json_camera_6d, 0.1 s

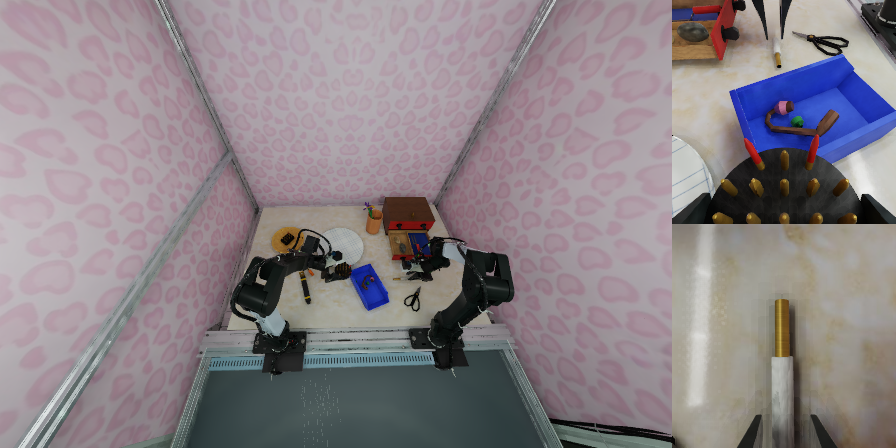R 350 247 912, -49 58 65, -6 -77 64, 26. L 30 204 851, 90 32 30, -6 76 -64, 76. Camera 887, -1 -64 -77
{"right": {"position": [0.350, 0.247, 0.912], "rotation": [-0.870, -0.275, -0.408, -0.055, -0.769, 0.636], "gripper": 0.026}, "left": {"position": [0.030, 0.204, 0.851], "rotation": [0.441, -0.560, -0.702, -0.057, 0.763, -0.644], "gripper": 0.076}}

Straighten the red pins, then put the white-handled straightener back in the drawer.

{"right": {"position": [0.344, 0.251, 0.918], "rotation": [-0.870, -0.272, -0.411, -0.055, -0.774, 0.630], "gripper": 0.027}, "left": {"position": [0.030, 0.203, 0.851], "rotation": [0.440, -0.560, -0.702, -0.057, 0.763, -0.644], "gripper": 0.064}}
